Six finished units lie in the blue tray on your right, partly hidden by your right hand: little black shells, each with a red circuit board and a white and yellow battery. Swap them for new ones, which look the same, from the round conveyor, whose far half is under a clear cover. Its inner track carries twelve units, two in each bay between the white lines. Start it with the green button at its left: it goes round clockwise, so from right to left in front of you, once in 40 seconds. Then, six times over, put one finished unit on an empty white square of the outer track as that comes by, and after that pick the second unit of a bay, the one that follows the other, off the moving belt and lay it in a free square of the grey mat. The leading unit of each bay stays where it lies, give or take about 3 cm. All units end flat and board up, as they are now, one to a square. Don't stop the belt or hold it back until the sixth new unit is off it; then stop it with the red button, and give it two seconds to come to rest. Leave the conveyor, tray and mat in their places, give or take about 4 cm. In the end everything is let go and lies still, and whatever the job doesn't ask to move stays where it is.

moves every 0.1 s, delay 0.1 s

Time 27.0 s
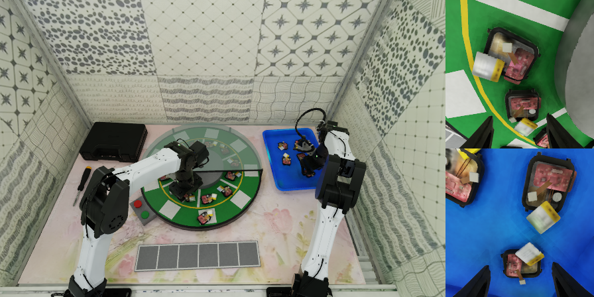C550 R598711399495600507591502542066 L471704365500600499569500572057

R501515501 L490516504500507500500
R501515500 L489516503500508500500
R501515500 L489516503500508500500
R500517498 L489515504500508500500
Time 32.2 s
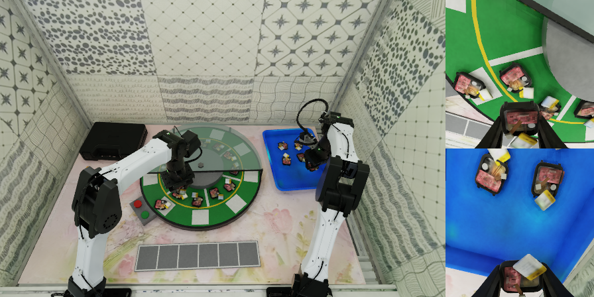C550 R593697395495600506591502541042 L467694364499600497590502543037

R462499493502498500490 L528498469503513499490
R464501492 L528500471502515499490
R464501492501499500490 L527501471502518499490
R463501493501498500490 L527502471502521499490
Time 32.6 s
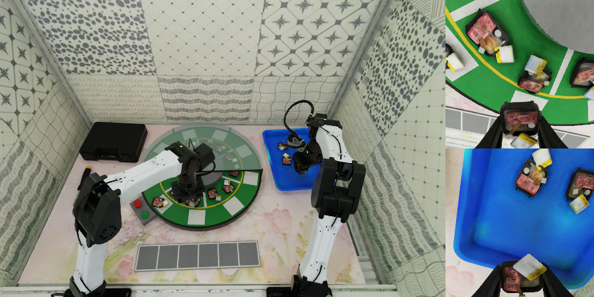C550 R581695391495600506590502544042 L476695353500600497596501529037

R463502493 L527501470502524499490
R463503491500498500490 L527500469502526499490
R463504490500498500490 L527500470502527499490
R463504490500497500490 L526501469502528499490
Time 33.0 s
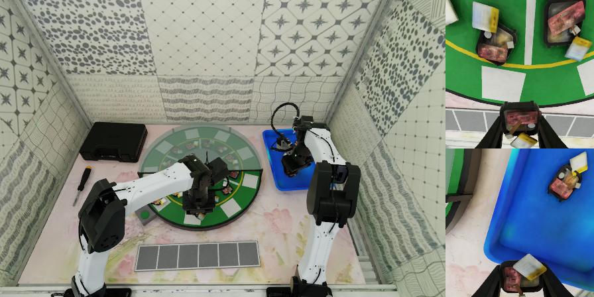C550 R571695388494600506589502546042 L484697344500600497600501509037

R463504489500497500490 L526503470502527499490
R463504490501497500490 L526505469501526500490
R463505489 L526508470501524500490
R463505489500498500490 L526512470501522501490
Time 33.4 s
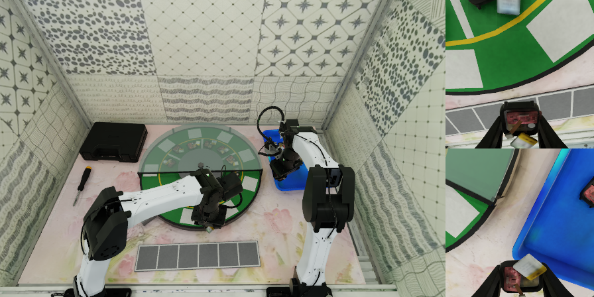C550 R560695383494600506586502550042 L493697333501600498598499482037

R463506490500498500490 L527518472501519501490
R464506490 L528521473501517501490
R464507488500499500490 L528523476501514501490
R464507488 L528522478501511500490
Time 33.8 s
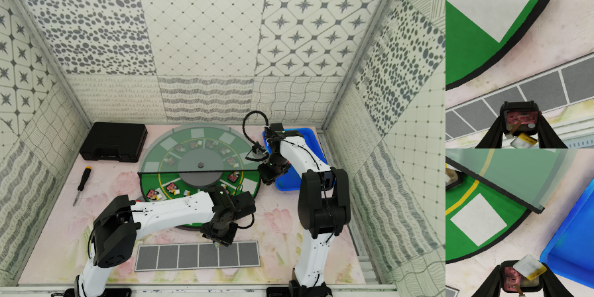C550 R547696379494600506584502554042 L501701321499600497592499460037

R464507488500499500490 L522525485501507499490
R464507489 L516528490502505499490
R464509489 L510526496502503499490
R465510488 L505527498
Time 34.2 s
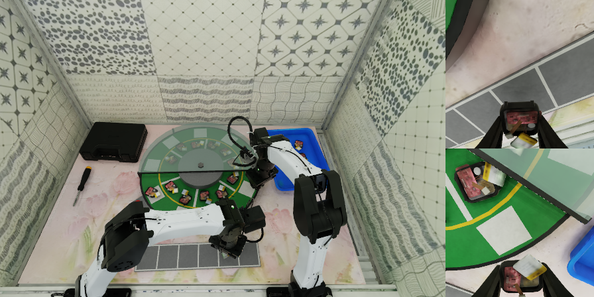C550 R536697375494600506583502556042 L507707316501600498589498454037

R473515490 L502523499
R480520493 L502520499
R488521497 L501517499
R491521499 L500517499
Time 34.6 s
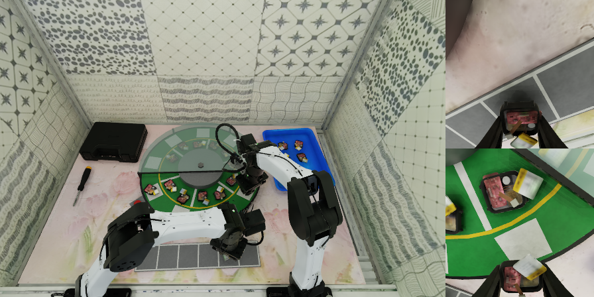C550 R528700371494600505583502556042 L508711315502600498588498453037

R491518498501503500490 L498516498500501503515
R490517495500504499490 L497515498500501503515
R489516493500505499490 L500506499500501503512
R489513493500506499490 L502497499500501503500
